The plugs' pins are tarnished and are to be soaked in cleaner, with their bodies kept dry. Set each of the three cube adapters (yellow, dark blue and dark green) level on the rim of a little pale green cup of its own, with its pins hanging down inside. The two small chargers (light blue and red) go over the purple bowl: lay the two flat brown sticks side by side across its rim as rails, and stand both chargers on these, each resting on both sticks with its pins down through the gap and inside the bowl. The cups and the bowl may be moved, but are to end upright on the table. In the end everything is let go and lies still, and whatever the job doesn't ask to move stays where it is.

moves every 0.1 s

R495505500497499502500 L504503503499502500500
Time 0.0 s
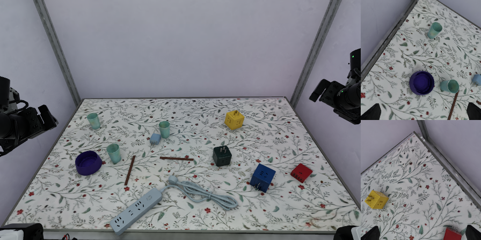C540 R613600379509575565582531452094 L395600357494573568587470540094

R490510500495498503500 L509507506497503500500
R481519499490497506500 L518514512494506500460
R473526498486496508500 L526520516493509501460
R467529495482495510500 L530522518492510501460
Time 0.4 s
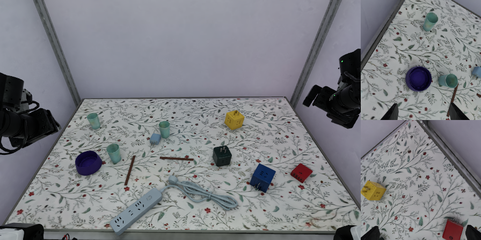C540 R608607378504582556582529452094 L401604360499578563590473534053

R465527493481496511500 L531523519493509502480
R465523490481497511500 L531520518495508502486
R464522487480497511500 L532519517496508502500
R464522482479498510500 L532520515496507503500
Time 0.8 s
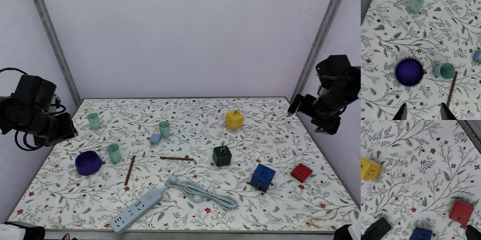C540 R598616376493592539582527450094 L411613364504584554594479526037

R465523480478499510500 L533521513496507503500
R465522476476500509500 L533522511496507503500
R466520474475500508500 L533522509496507503500
R466518471474500507500 L533523507496507504500
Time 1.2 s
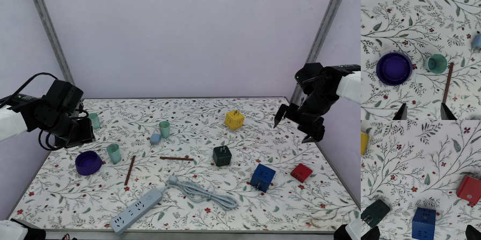C540 R587624371485597516582522447094 L422620366507588546597484517037

R466517468473501506500 L533524505496508504500
R467515464472502505500 L533524502497508504500
R468513462471503503500 L532524501497507505500
R473518464474503502500 L532525498497507505500
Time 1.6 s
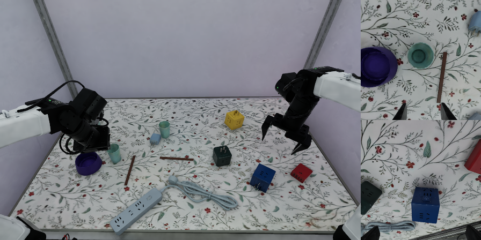C540 R577631363481598492582511444094 L433629365507592539599490507037

R477522466477503501500 L532525497497507505500
R484526472484503500500 L531526496497507505500
R490530475488503500500 L529527495498507505500
R494527481492503499500 L524529499499505505500
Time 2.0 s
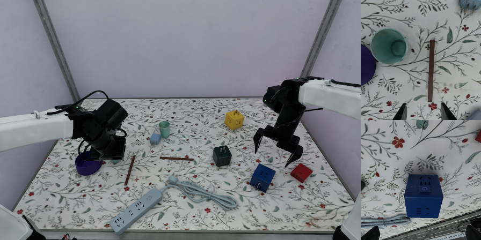C540 R572639355480595478582503442094 L443638363506594533600495497037

R496521489496503500500 L517529502500503504500
R496514495 L511525505501501503500
R497509496 L507521508
R498504496 L505516510
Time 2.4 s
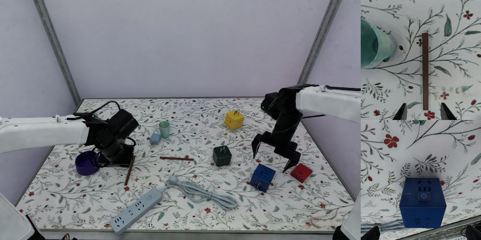C540 R571643355480595478581504441094 L446646362503595530600498494037

R498502496 L504513510503500500500
R499501494497501500500 L502511509
R499501494497501499500 L501510508
R499501493497501499500 L501509507
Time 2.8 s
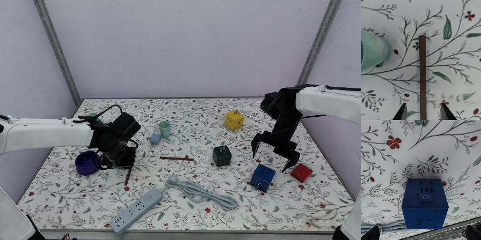C540 R571643355479596479581504441094 L448649364504595531600498494037

R500501493497501499500 L501509507
R501501494497500499500 L500510507
R501501495 L499508507
R501500496 L499506506
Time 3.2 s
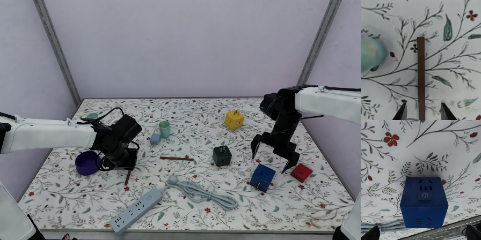C540 R571643354480595477580503441094 L448652364504595532600498494037

R501500497 L498503505
L498502504
L497502503
L497502503
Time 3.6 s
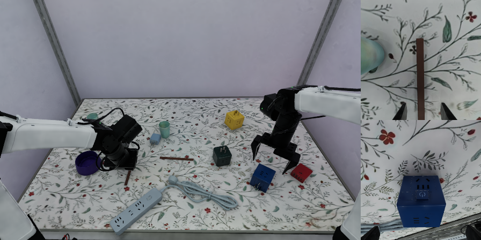C540 R571643353480595476580502440094 L448652365505595532600497493037

L497501503
L498501503
L499500502
hold
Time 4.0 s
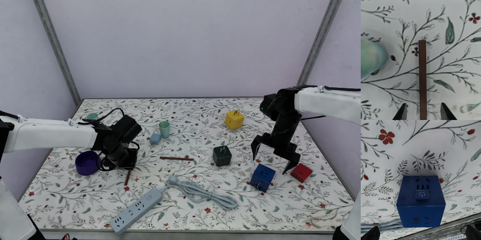C540 R571643353480595476580502440094 L448652365504594533600498493037

hold
hold
L500504502
L501508505
L501515507
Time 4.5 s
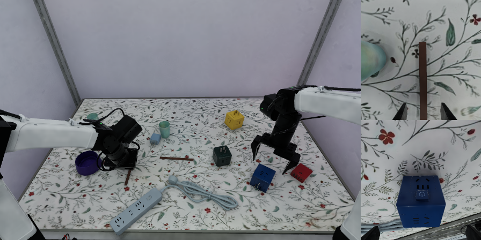C540 R571643353480595476580502440094 L448654366503594533600499493037

L501521509
L501518507
L502514506
L503508504
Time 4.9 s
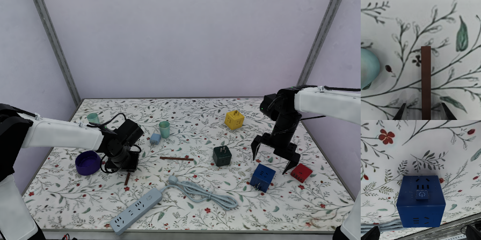C540 R571643353480595476580502440094 L447659368502595532600500494037

L503506503
L502506501
L500505499
L500505498
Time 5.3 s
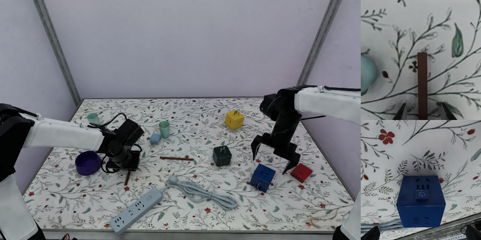C540 R571643353480595476580502440094 L448659369504594534600499494037

L499506497
L499506497
L499506497
L499506496
L499505496
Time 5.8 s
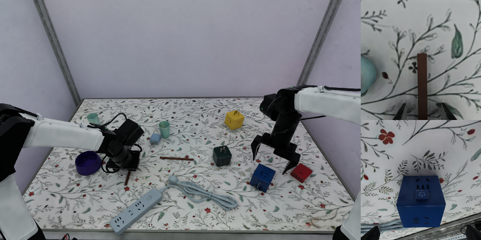C540 R571643353480595476580502440094 L448659370504594535600498493037

L499506496498500500463
L499506496498500500463
L499506496498500500478
L499506494498500500492
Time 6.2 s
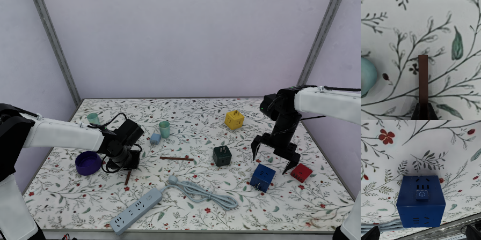C540 R571643353480595476580502440094 L448659370504593535600499494009

L499506494498500500492
L499506494498500500492
L499496494
L499486494
L499467494
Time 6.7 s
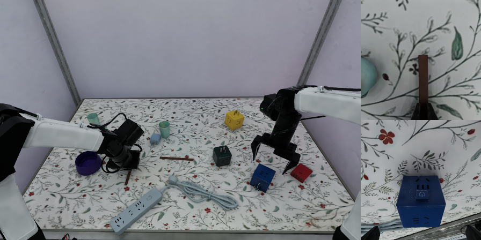C540 R571643353480595476580502440094 L448659370503594535600499494009

L499447494
L497428497498501500492
L497415501
L485421502499505498492
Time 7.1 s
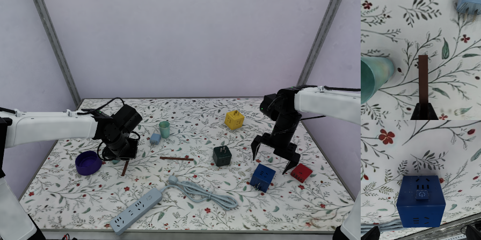C540 R571643353480595476580502440094 L448643371503594535600499494008

L473434498496508500492
L462451496494513501492
L461460495495516501492
L462466495496519500492
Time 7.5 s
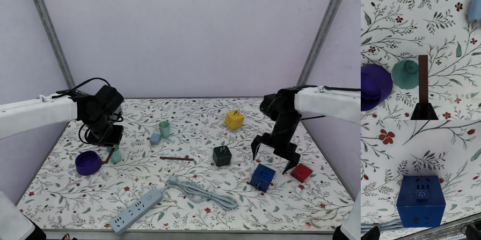C540 R571643353480595476580502440094 L435633374502596529599501488008

L463467496498521499492
L464470496501523497492
L464474496503524496492
L466482494505525496492
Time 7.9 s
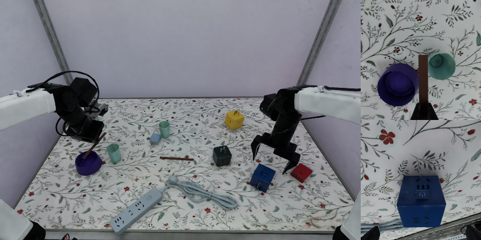C540 R571643353480595476580502440094 L421629375506596527596501474008

L468493491505526496492
L477507490504523497492
L488512495505520496492
L497509500507516496492
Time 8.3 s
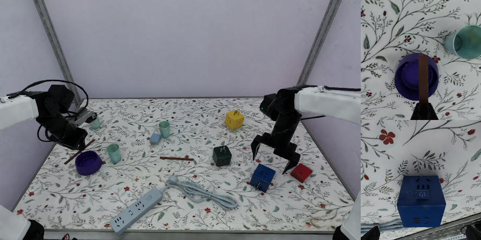C540 R571643353480595476580502440094 L410635372511597522591499459009

L504506503508512496492
L506502506509508496492
L507499507508506496492
L507497507508504496492
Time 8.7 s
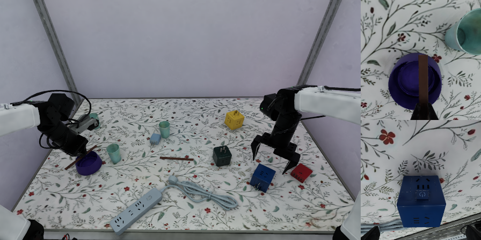C540 R571643353480595476580502440094 L410640371513596523588500452009

L507494507507503496492
L507495505506502496492
L507495504505502496492
L507497504505502496492
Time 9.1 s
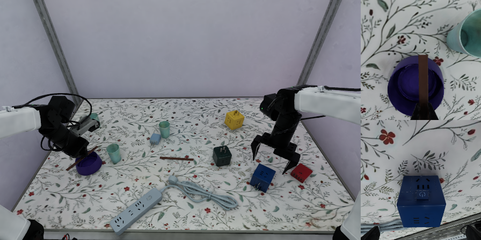C540 R571643353480595476580502440094 L410643372513596525587500451009

L507496504504502496492
L507494504504501496492
L507492504504501496492
L506492503504501496492
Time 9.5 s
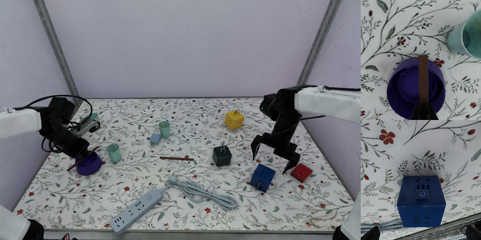C540 R571643353480595476580502440094 L410644372513596526587501451009

L506492502503501496492
L506491502503501496492
L507490503503501496492
L506490503503501496492
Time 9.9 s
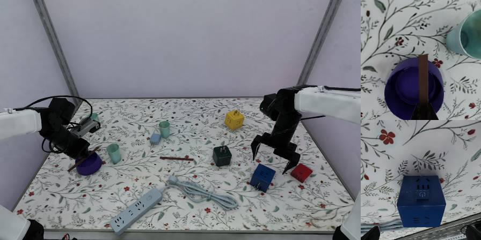C540 R571643353480595476580502440094 L411644372515595526587500451009

L504490503503501497492
L503491503503500498492
L501493503
L500496502
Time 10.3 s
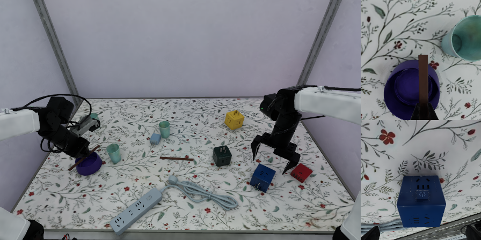C540 R571643353480595476580502440094 L412642372517595528587499450009

L500498502
L500498502
L499498502
L500498502
L499498502
L499499501
hold
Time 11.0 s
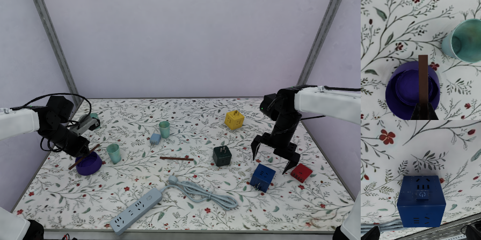C540 R571643353480595476580502440094 L412641373518594528587499450009

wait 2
L501504502
L503507503501500499492
L504512504
L505517504
L504522500
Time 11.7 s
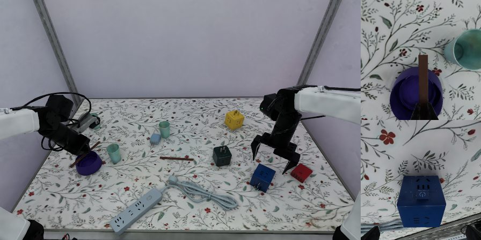C540 R571643353480595476580502440094 L412641375518593533587501451009

L503527496497500499492
L502525494496500499492
L502520494496500499492
L503516494496500499492
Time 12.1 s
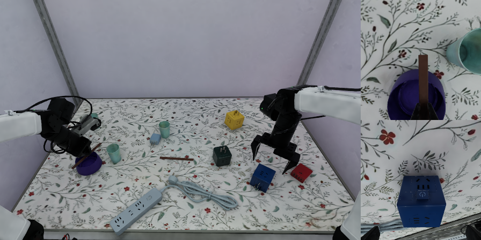C540 R571643353480595476580502440094 L412643376518593533587501451009

L503516493496500499492
L503516492495500500492
L503516492495500500492
L503515492495500500492
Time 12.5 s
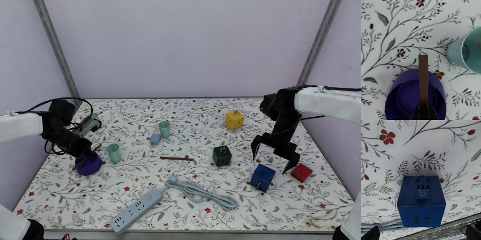C540 R571643353480595476580502440094 L412646375518593531587500451009

L502510494497500500492
L502505498
L501503500
L501502501
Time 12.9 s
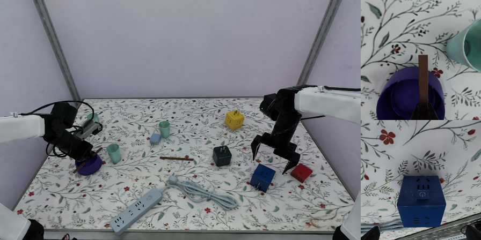C540 R571643353480595476580502440094 L412648374518594530587499451009

L500503500
L500501500500500500519
L500500501500500500519
L500500501500500500517
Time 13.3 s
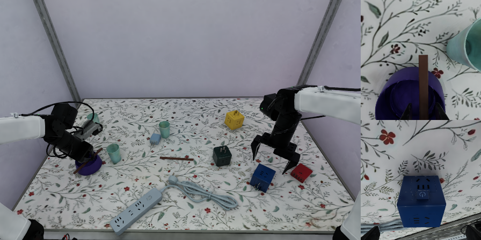C540 R571643353480595476580502440094 L412648374518594530587499451026

hold
L500499500
L500498501
L499488499
L498479497
L502464498500503500510
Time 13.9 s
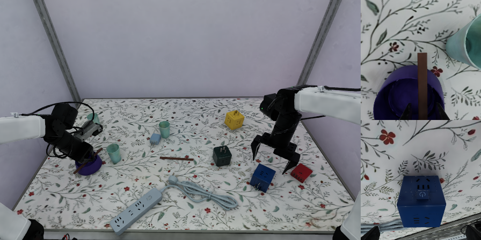C540 R571643353480595476580502440094 L412648373518594528587498451027

L506449502501506501510
L516447509501512501507
L524454511500516502500
L531470510497519503500
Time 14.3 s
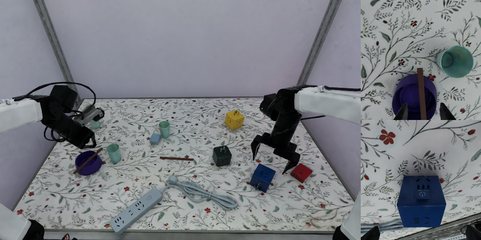C540 R571643353480595476580502440094 L418633379520593531583501444035

L534484510494521505500
L536492510493521505500
L536492510495521505500
L537491510496521505500
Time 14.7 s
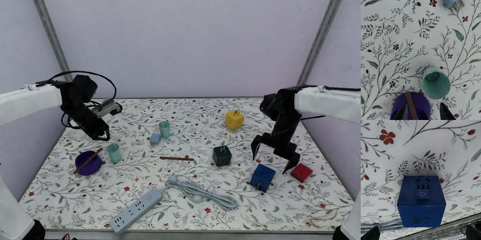C540 R571643353480595476580502440094 L430631384522595522570500429035

L537492509497521505500
L539494508497521505500
L539496505497520505500
L538497503497520505500
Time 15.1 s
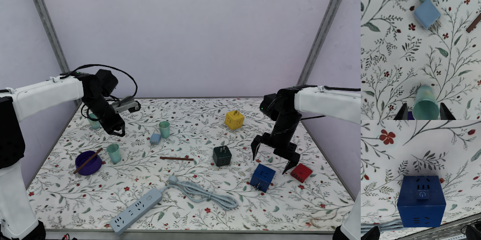C540 R571643353480595476580502440094 L445631389523596516555501417035

L538498501497520505500
L538499499498520505500
L538501497498520505500
L538503494498520505500
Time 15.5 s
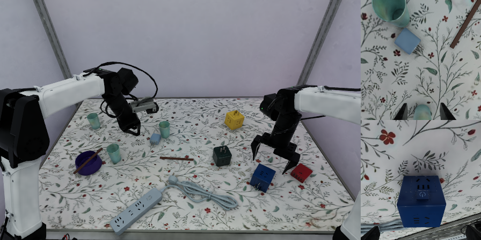C540 R571643353480595476580502440094 L459632390523597510538501408035

L538503494498520506500
L537505491498519506500
L536506489498519506500
L534508486498519506500
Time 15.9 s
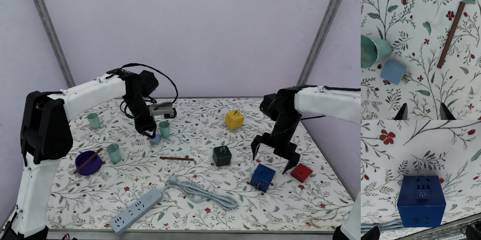C540 R571643353480595476580502440094 L474635389522597505521500402035

L532508485498519506500
L531511484498518506500
L530514483498518506500
L525518483499516506500
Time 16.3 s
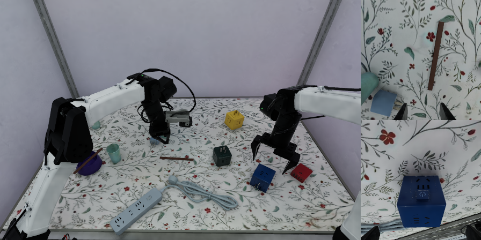C540 R571643353480595476580502440094 L488640385520598500504499400035

L519519485499513505500
L511516488500510505500
L506514495501507503500
L502512500502505502500
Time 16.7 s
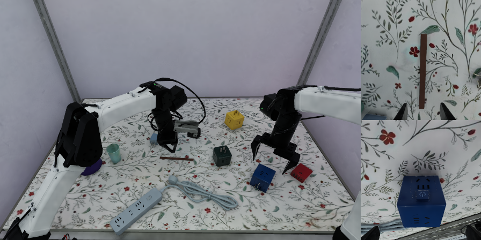C540 R571643353480595476580502440094 L493646380518598497495497400035

L501513502502503502500
L499514501501503503500
L499513500501503503500
L498514500501502503500
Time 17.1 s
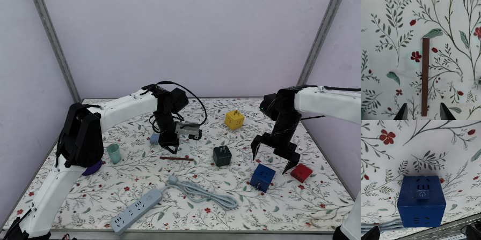C540 R571643353480595476580502440094 L494648381518598497494498400035

L498514499501502503500
L497513500501502503500
L498511501501502503500
L497508501501502503500
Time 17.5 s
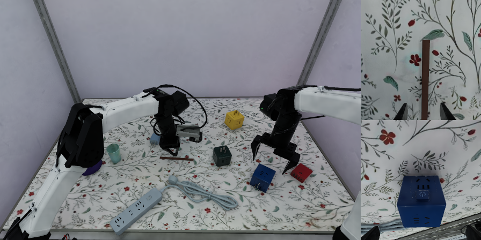C540 R571643353480595476580502440094 L495651381518598497494498400035

L496507500500502503500
L495505499500502503500
L495503499501502503500
L495503499501502503500
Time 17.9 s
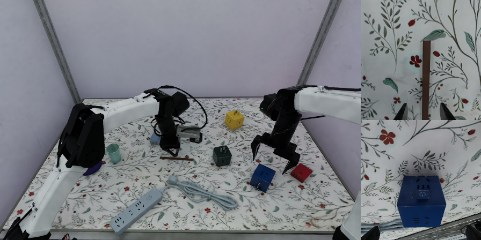C540 R571643353480595476580502440094 L495652381518598497494498400035

L495503499501502503500
L496501499
L497500499
L498500499
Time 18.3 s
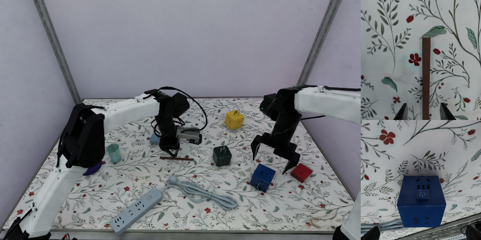C540 R571643353480595476580502440094 L494653381516599498492499400035

L498500499
hold
hold
hold
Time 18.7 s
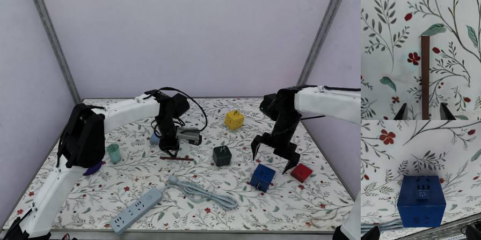C540 R571643353480595476580502440094 L494653381515599498492499400035

L500498500
L500498500
L500498500
L500498500
L500498500
L500498500
L501498500
L501498500
L501498501
L501498501
L501498501
L501498501
L503502500
L505507499
L507514498
L509522498
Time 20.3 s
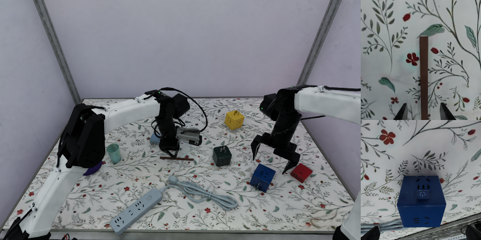C540 R571643353480595476580502440094 L494654380515599498491499400035

L508524498
L506524500
L504523501
L502523501
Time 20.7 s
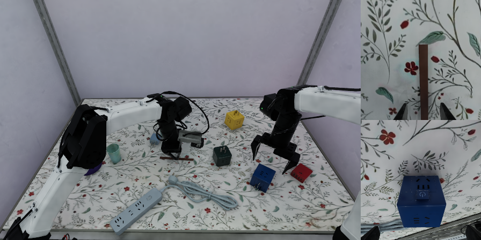C540 R571643353480595476580502440094 L496656380516599499491500400035

L500521500
L500519500
L500516499
L500516499
